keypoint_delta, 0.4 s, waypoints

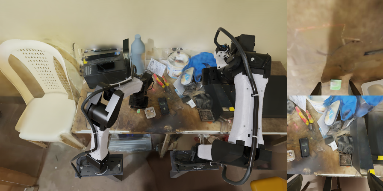R 289 536 411, 0 88 47, 100 -1 2, 92. L -32 828 421, -3 100 -5, 99 2 -10, 35. Camera 845, 0 85 53, 100 0 0

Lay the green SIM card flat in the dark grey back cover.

R500500500500499500500500500 L499506499488499498510500496
